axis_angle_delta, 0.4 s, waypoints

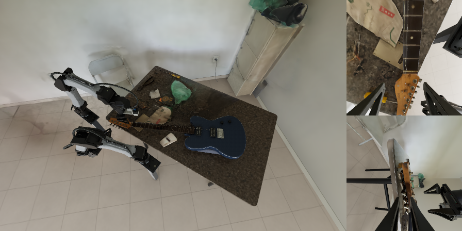R 3 25 33, 95 30 -14, 16 -4 99, 22. L 139 -66 114, 14 -28 -95, -88 -47 1, 75. Camera -112 -614 988, 43 30 -85, 58 -82 1

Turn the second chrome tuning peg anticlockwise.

right position: 0.6 0.8 -0.9; rotation: -0.54 -0.70 0.47 7.6; gripper: 2.2
left position: -0.6 -1.8 -0.5; rotation: -0.37 -0.62 -0.69 1.7; gripper: 7.5
